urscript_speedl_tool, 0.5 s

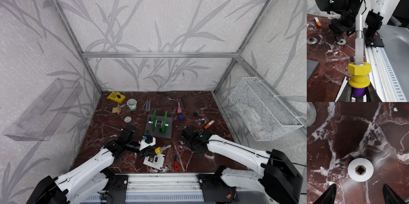R 263 745 227, 16 97 19, 75 0 -66, 73. L 10 643 177, 92 37 -12, -4 -20 -98, 22. Camera 800, 0 77 64, 100 0 0

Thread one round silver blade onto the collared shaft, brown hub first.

speedl(in_tool([0.004, 0.003, 0.039, -0.01, 0.00, 0.01]), a=5) # right
rq_move(82) # right
speedl(in_tool([-0.001, -0.001, 0.001, 0.00, 0.00, -0.01]), a=5) # left
rq_move(225) # left
